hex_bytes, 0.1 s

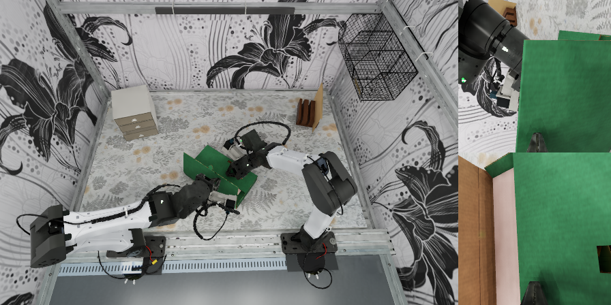R 12 879 413, -66 75 -3, 55 51 66, 0. L -27 765 332, 53 49 69, -18 86 -48, 0. Camera 936, 1 87 50, 100 -2 0

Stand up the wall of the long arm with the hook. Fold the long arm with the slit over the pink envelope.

8008008007F97F87F5FFF7FB8017FD800800800FFF
